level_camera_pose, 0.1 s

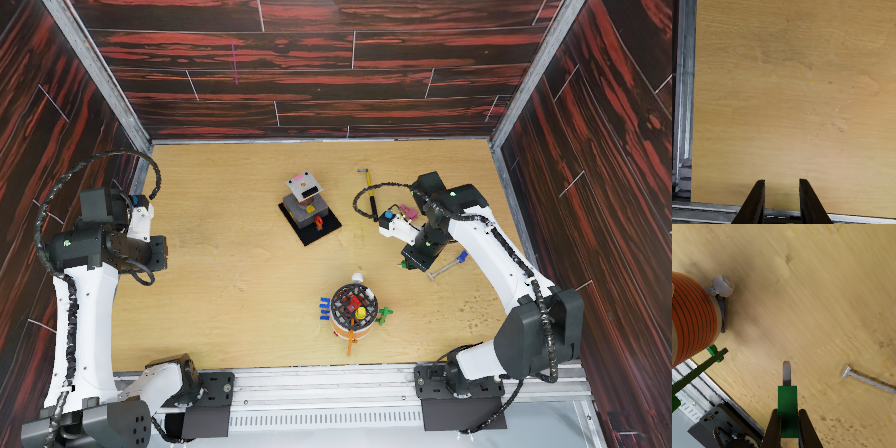R 183 778 348, -20 98 -4, 61 16 77, 11. L -361 706 327, -4 93 38, 99 0 12, 26. Camera 936, 1 86 50, 100 -1 0
R546695337480598496561516577011 L410677332496593538599500512026

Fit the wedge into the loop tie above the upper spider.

R548690327462592494541522588000 L410677332496593538599500512027
